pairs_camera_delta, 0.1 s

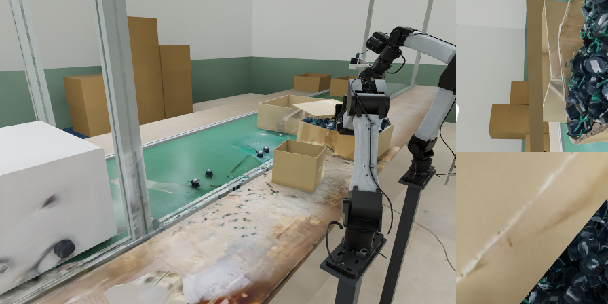R 581 -269 1259, -35 72 61, 68 -25 69, 95. L 473 -165 1233, 19 -33 93, 8 94 32, 4. Camera 513, 0 -93 -36

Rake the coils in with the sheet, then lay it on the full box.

R: position x=+0 y=+0 z=+0 | L: position x=+25 y=+28 z=+11 rotation rx=+5.6 ry=+7.1 rz=+4.2 grip=-4
